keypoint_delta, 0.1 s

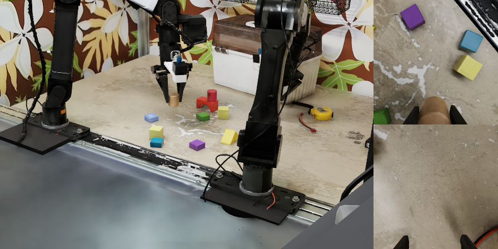R 247 524 1390, -18 95 23, 82 2 57, 53. L -34 496 1319, 7 94 -32, -97 -1 -24, 29. Camera 592, 0 40 92, 100 0 0

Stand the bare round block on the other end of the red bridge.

R498489500492498502497497512 L512494536526500501501499507
